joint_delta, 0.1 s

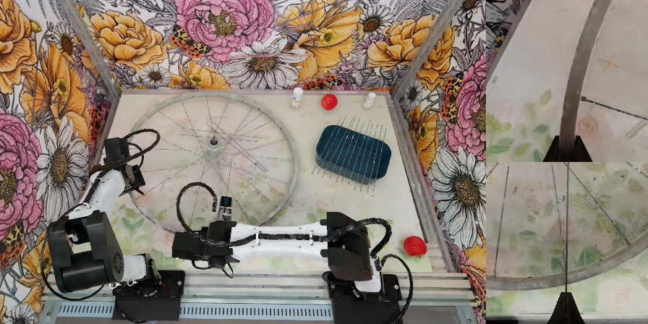R joints 84 116 95 -62 28 89, 118 99 112, 48 5 -88, -8 -99 -10, 1. L joints 13 80 46 -34 -13 -12, 284 410 84, 31 30 -90, 48 -87 -12, 12. Camera -124 29 928, 51 1 -86, 2 -100 -1

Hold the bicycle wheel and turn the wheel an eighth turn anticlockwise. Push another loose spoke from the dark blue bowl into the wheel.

R442505482557489412499 L500500500500500500495
